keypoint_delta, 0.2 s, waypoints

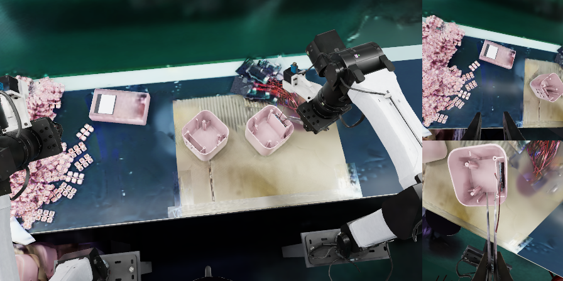R 223 774 291, -11 99 -9, 81 14 56, 10. L -308 662 236, 6 84 54, 96 -19 20, 26. Camera 958, 0 95 31, 100 0 0

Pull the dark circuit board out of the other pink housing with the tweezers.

R491505497544505496535497494 L480488508478517479485503486
